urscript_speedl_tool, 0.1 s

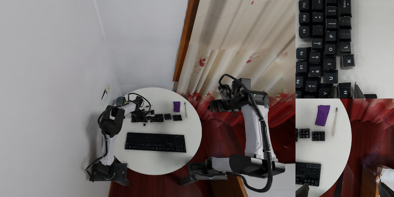R 396 564 405, -3 89 46, 100 1 4, 92. L -28 863 503, 48 88 -2, 1 -2 -100, 21. Camera 883, -1 76 65, 100 2 0

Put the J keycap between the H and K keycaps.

speedl(in_tool([0.000, 0.000, 0.000, 0.00, 0.00, 0.00]), a=5) # right
rq_move(0) # right
speedl(in_tool([0.048, -0.025, -0.062, 0.13, 0.07, 0.08]), a=5) # left
rq_move(197) # left
